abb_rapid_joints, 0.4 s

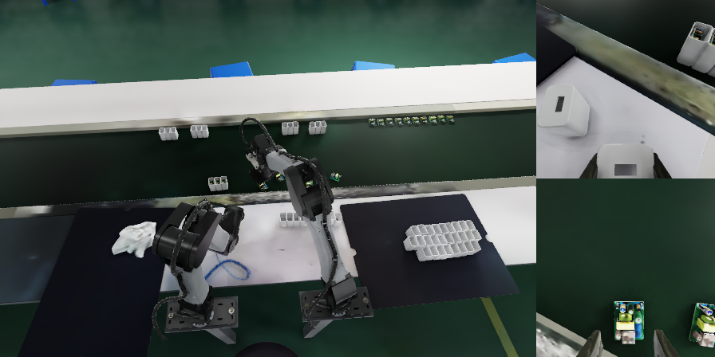R joints 21 137 102 -35 -3 -10, 492 -1 35, 30 18 -94, 52 -85 0, 40. L joints -23 101 21 26 -42 -42, 312 194 44, 66 46 -59, 56 -83 -1, 35. Camera -157 8 984, 56 -3 -83, -7 -100 -1
T_ROB_R: MoveAbsJ [21.0,137.2,101.7,-34.7,-3.3,-9.8], vmax, fine, tool0;
T_ROB_R: g_MoveTo 40.0;
T_ROB_L: MoveAbsJ [-22.5,101.2,21.2,26.3,-42.3,-42.0], vmax, fine, tool0;
T_ROB_L: g_MoveTo 35.3;

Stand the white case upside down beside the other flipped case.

T_ROB_R: MoveAbsJ [21.0,137.1,101.4,-34.6,-3.4,-9.9], vmax, fine, tool0;
T_ROB_L: MoveAbsJ [-22.5,101.6,21.3,26.7,-43.4,-41.8], vmax, fine, tool0;
T_ROB_L: g_MoveTo 0.0;
